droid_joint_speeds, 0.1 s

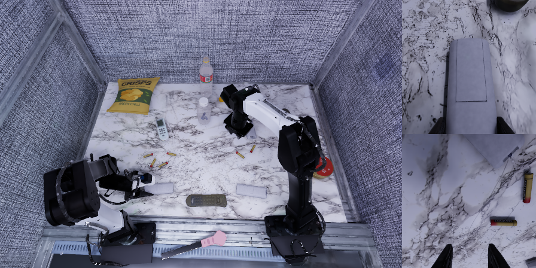R joints 25 118 99 -70 -1 70, 360 -132 92, 1 0 -100, -71 -71 -1, 34. L joints 18 92 31 -46 41 116, 169 241 16, -1 -70 -71, -100 2 -1, 45. Camera -100 20 882, 51 0 -86, -5 -100 -3

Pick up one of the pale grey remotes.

[0.00, 0.00, 0.00, 0.00, 0.00, 0.00, 0.64, 0.00, -0.21, 0.10, -0.31, 0.00, -0.04, 0.79]
